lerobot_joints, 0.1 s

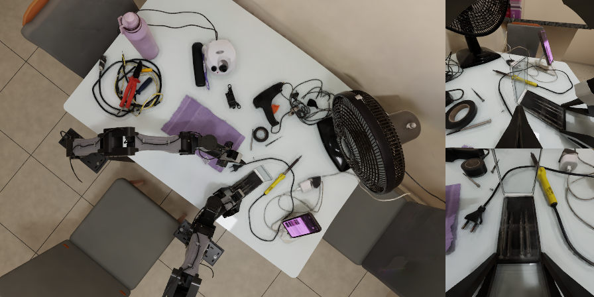R joints 16 63 4 14 24 21, 246 -304 14, 73 -21 -66, -27 -96 0, 69. L joints -50 140 98 28 25 2, 368 -246 103, 23 -94 -25, -97 -25 6, 0. Camera 296 -205 1320, 6 4 -100, 62 -79 0
{"right_j1.pos": 15.7, "right_j2.pos": 63.2, "right_j3.pos": 4.1, "right_j4.pos": 14.4, "right_j5.pos": 23.9, "right_j6.pos": 21.1, "right_grip.pos": 75, "left_j1.pos": -50.1, "left_j2.pos": 140.3, "left_j3.pos": 97.9, "left_j4.pos": 27.8, "left_j5.pos": 24.7, "left_j6.pos": 2.4, "left_grip.pos": 0}

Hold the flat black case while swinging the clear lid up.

{"right_j1.pos": 15.7, "right_j2.pos": 63.2, "right_j3.pos": 4.1, "right_j4.pos": 14.4, "right_j5.pos": 23.9, "right_j6.pos": 21.1, "right_grip.pos": 69, "left_j1.pos": -49.8, "left_j2.pos": 139.9, "left_j3.pos": 98.0, "left_j4.pos": 28.3, "left_j5.pos": 24.8, "left_j6.pos": 2.5, "left_grip.pos": 0}
